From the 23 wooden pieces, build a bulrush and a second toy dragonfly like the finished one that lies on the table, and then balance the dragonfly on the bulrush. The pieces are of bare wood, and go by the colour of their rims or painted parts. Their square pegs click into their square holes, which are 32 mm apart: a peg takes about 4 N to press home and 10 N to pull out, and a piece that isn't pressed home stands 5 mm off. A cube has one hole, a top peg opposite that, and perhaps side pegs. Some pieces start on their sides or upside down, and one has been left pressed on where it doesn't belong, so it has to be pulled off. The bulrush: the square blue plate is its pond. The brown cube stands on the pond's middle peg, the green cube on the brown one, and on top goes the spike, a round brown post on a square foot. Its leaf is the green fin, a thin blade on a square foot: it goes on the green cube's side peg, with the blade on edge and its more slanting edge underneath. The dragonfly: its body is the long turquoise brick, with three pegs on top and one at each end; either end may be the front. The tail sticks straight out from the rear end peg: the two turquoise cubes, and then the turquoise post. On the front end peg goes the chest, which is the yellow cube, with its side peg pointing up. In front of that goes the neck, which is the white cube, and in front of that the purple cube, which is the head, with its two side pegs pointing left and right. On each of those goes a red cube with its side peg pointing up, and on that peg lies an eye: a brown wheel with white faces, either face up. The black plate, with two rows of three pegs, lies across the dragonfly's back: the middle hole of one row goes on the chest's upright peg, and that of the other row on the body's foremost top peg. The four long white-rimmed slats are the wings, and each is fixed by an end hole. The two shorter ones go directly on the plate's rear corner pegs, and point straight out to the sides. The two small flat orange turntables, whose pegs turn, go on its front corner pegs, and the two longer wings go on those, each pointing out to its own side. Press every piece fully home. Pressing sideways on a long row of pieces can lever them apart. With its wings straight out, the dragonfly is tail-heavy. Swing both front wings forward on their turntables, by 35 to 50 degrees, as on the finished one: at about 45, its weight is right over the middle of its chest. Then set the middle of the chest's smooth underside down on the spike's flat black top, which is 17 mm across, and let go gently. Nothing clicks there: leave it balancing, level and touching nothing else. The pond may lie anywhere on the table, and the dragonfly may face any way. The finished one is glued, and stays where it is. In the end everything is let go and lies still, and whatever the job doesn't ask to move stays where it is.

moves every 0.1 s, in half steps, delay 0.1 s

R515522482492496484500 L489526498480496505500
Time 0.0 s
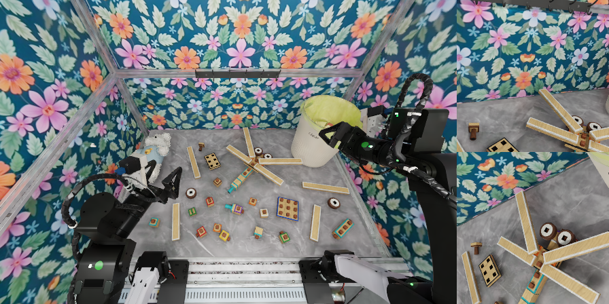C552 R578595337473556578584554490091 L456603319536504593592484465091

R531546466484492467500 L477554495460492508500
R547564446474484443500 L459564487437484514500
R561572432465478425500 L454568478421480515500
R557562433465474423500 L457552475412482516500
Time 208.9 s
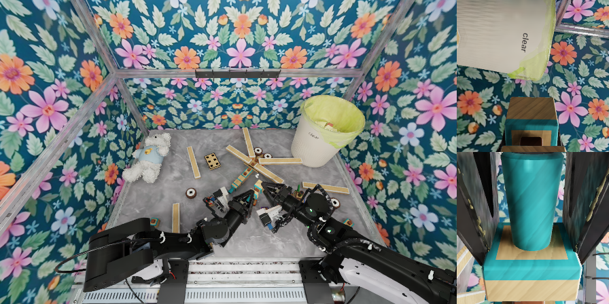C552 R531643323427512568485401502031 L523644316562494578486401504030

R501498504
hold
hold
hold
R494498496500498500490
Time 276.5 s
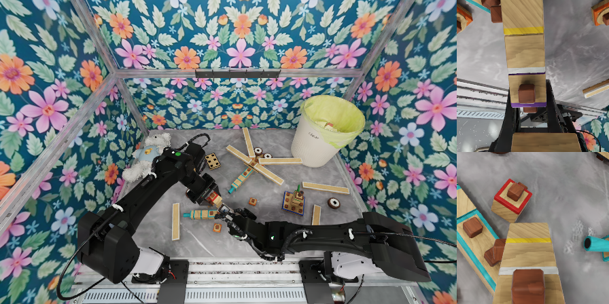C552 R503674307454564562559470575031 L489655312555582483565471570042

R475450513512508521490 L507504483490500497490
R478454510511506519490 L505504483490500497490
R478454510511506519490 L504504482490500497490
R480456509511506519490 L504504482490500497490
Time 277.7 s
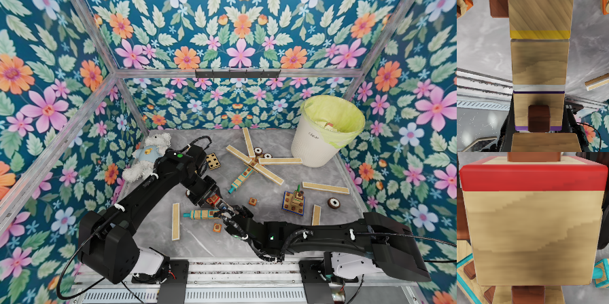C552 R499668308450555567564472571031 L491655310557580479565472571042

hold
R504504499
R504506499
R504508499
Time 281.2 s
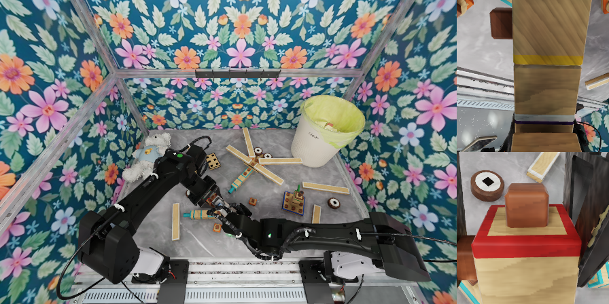C552 R497662308454558567566471570031 L491655310557580479565472571042

R496494501
R496494501
R496494501
R496494501
R496494501
R496494501
R496494501
R496494501
R496494501
R496494501
R496496501 L522522503501500485490
R498496501 L544544506500502470490
R496494499 L548582481485504469490
R492484501501500508490 L546606461474506473490
R482468504503500516490 L537584468475506477490
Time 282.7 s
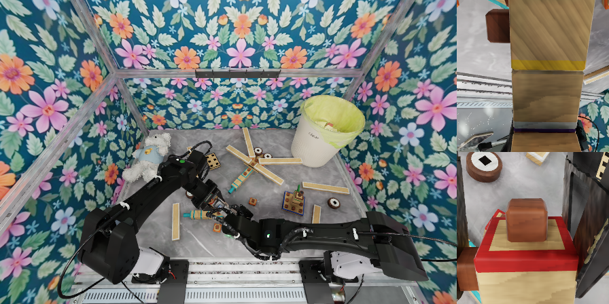C552 R500667308459563566563467570031 L494662309564573477562468571042

R467448507505500528490 L528562477481504483490
R454426514511502537490 L516540486488498491490
R448420514512500540490 L508536487494492496490
R445420513512500540490 L500538481498492505490
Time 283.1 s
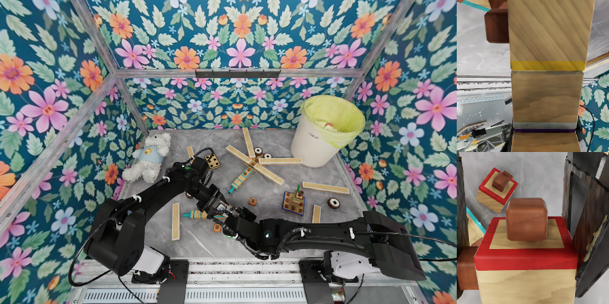C552 R504672307466569564559464572031 L498667308571565474559464572042

R441418514513500544490 L493538481501492515490
R441416514512504547490 L494532483498500518490
R444418515510504545490 L494530483495506521490
R446420515510506545490 L489534468484508520490
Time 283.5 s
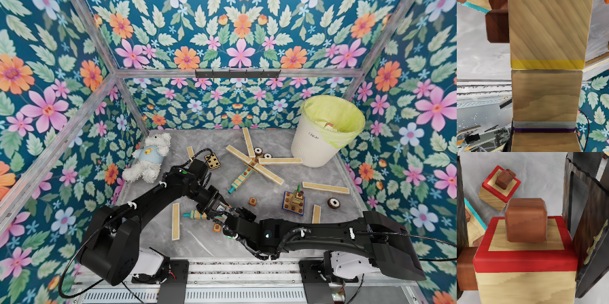C552 R504672307465569563557462573031 L497667308572566478557462573042

R446420515510504545490 L482540453475508519490
R447422512509502544490 L467476480489506529490
R447422512510502541490 L452408508506504540490
R453428512509502537490 L453410510508504535490
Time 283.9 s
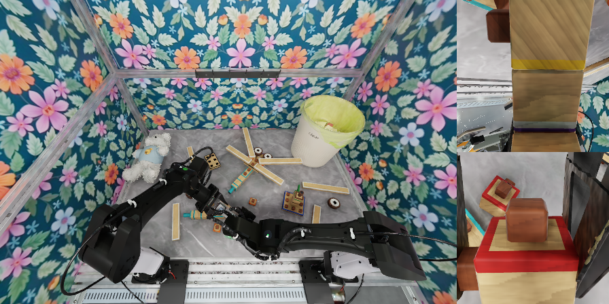C552 R503671307464568564560464572031 L497666308569568477559465573042

R470458504503500522490 L463442504503500520490
R485504493496496506490 L478490493493498509490
R497520491493496498490 L490508489491498503490
R502522493494498496490 L495512493492500503490
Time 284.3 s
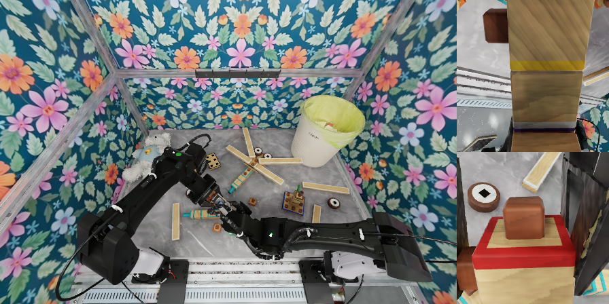C552 R496659309453555569566471569031 L491653310558579480565470570042

R505522496496500495490 L499512496
R506522498496500495490 L499510498
R508520497498500494490 L499510498
R508520497498500494490 L499510498
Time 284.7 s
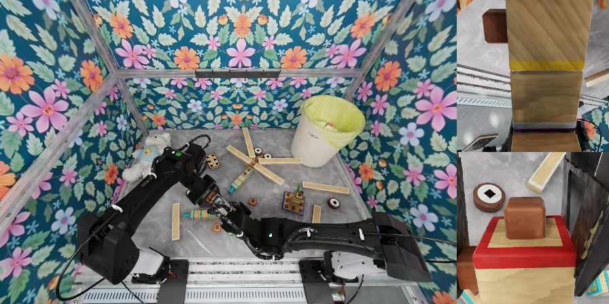C552 R496660309452556567566472570031 L490653310557580479565472570042

R508518499498502494490 L502508499
R508516499498502494490 L502506499
R508514499 L501504497
R508512499
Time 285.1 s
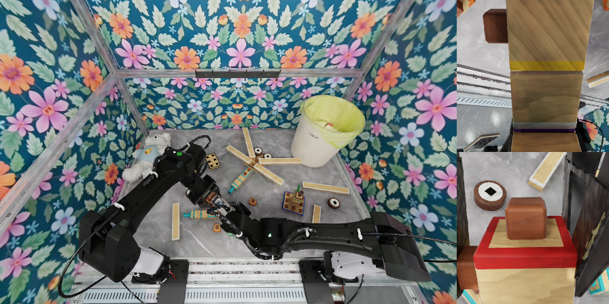C552 R496660309452556567566473570031 L490654310556580478566473570042

R508510499
R509508501
R509508501
R509508501
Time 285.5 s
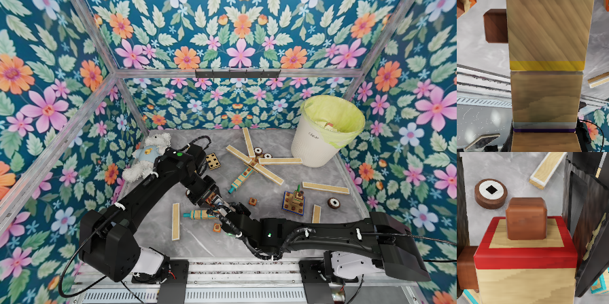C552 R496661308452557567566473570031 L490655310556580478566473570042

R509508501
R506506500
R507506502
R507506502
R506506500
R506506500
R506506500
R506506500
R506506500
R506506500
R506506500
R506506498 L500498500502500499521
R504506499 L500498500502498499521
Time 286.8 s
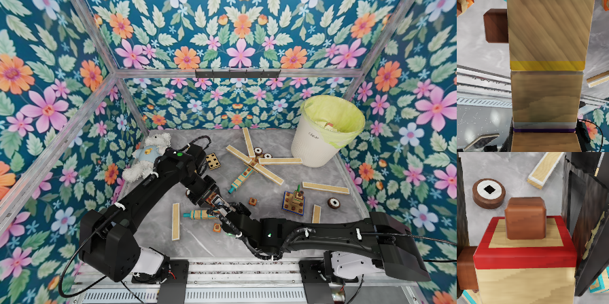C552 R496661309453557568567473570031 L490655310557579478566472570042

R504506499 L500498500500498500519
R504506499
R504506499 L499496498
R504506499 L499496498
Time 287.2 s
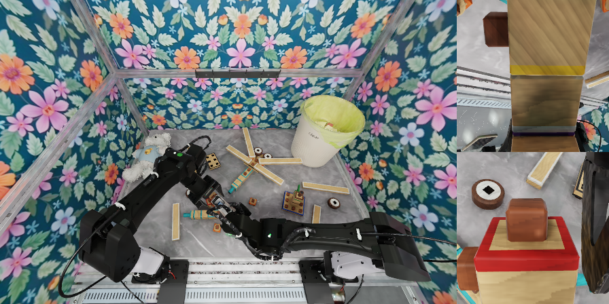C552 R496661309453556568567473569031 L491655310557579478565472571062

R504506499 L496496495500502500500
R504506499 L494498489498504501500
R505510496498496494490 L480482486495506504500
R505512496498496494490 L465468485493508505500
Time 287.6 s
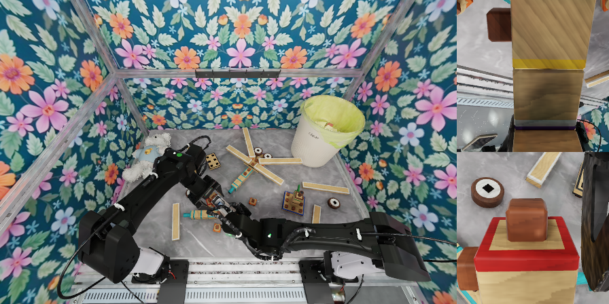C552 R496661309453557568567473569031 L490654310557579478565473571062

R532526489485496488490 L450444520503510508500
R560538483475496483490 L440434553514514510500
R608550475452500470490 L430458597524518521500
R643552471432504464490 L423490618530522532500
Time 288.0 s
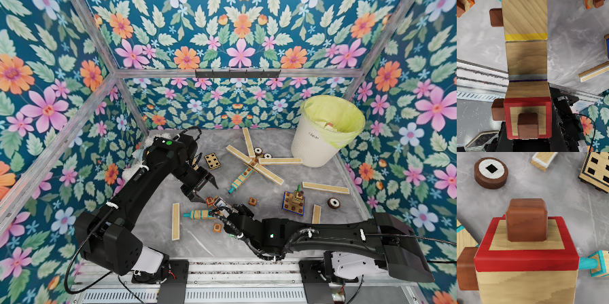C552 R501664307456564563564473572031 L484644316556581482566469568062

R656540479418512465490 L414514630532518542500
R655528482410518468490 L408522636534514548500
R633516487421518475490 L433550568524516555500
R616508491431514479490 L461580503511518562500
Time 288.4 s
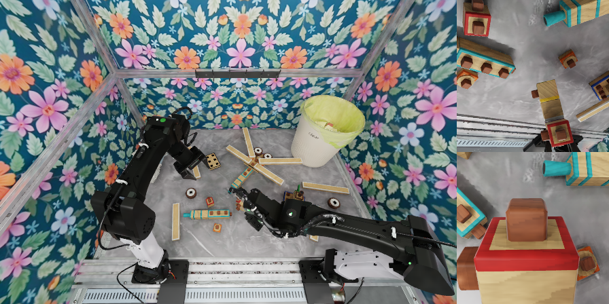C552 R524668310473587541569488571031 L474643337543590495574468559062

R592510485449508486490 L505618465511524562500
R572506483461502490490 L536628470525528559500
R547504482473498497490 L536620487531524546500
R528498484483496500490 L529608503530518536500
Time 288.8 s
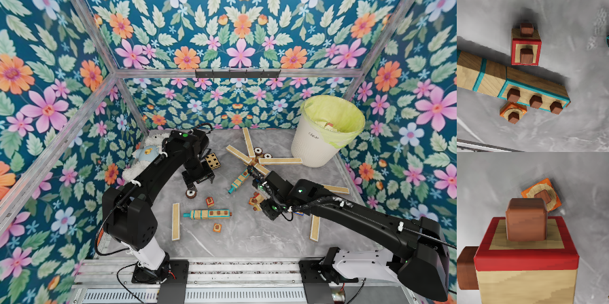C552 R539669312483596523576498565031 L477661327516598490589490545062

R512494485488496502490 L510584518524508526500
R506494487492496501490 L496566520519502519500
R502496489492496501490 L491546522513500512500
R503496490494496502490 L489536517508500510500
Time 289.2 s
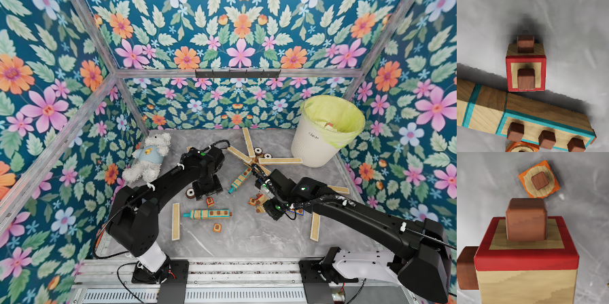C552 R542669311484597519576500565031 L480674325505600496592497538062

R502496493494496502490 L489522517507500508500
R502496493494496502490 L489518512505500509500
R500496494 L489514510503500509500
R499494496 L488512508503500509500
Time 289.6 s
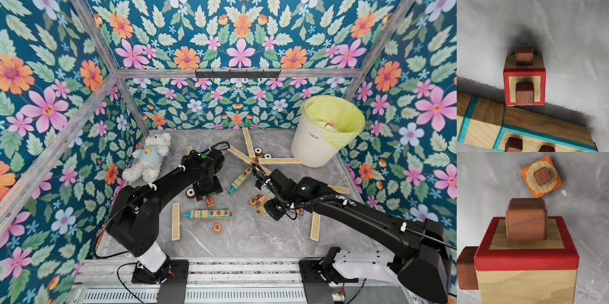C552 R542670310484597517575501566031 L480676326505600498592496538062

R497494499 L488512508503500509500
R498496501 L488512508501500510500
L489510506501500508500
L492510503500500506500
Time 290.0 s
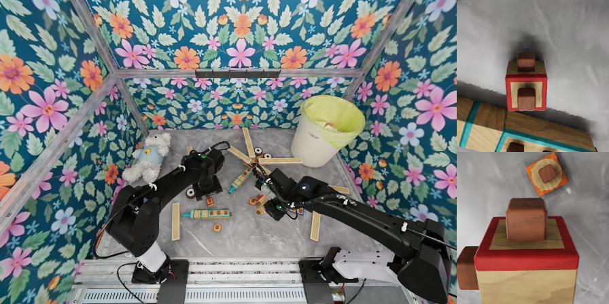C552 R542669309483597516574502567031 L480677327503600500592497538062

L496506501
hold
hold
hold
